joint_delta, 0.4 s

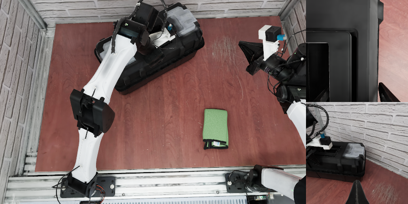R joints -7 77 54 9 -45 -10, 413 -236 295, 77 62 -18, 62 -78 -2, 0. L joints -26 135 139 -72 9 32, 469 43 167, 24 -30 -92, -86 -50 -6, 67. Camera 10 50 915, 33 1 -94, -3 -100 -2

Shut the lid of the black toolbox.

L499503500496504504469
